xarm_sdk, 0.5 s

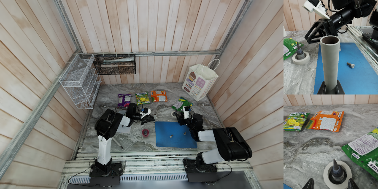R 349 -239 89, 86 34 -38, 30 -94 -16, 47. L 302 -28 115, -16 -98 -11, -99 16 2, 13. Camera -117 61 905, 64 -1 -76, -3 -100 -2
right.set_servo_cartesian([348.9, -238.8, 89.1, -157.3, -65.5, -3.1])
right.set_gripper_position(421)
left.set_servo_cartesian([302.2, -28.3, 115.1, 171.0, -83.6, -90.3])
left.set_gripper_position(115)

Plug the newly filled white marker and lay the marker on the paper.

right.set_servo_cartesian([304.0, -226.3, 66.1, -149.2, -37.2, -18.7])
right.set_gripper_position(433)
left.set_servo_cartesian([302.2, -28.2, 115.1, 171.1, -83.6, -90.3])
left.set_gripper_position(0)
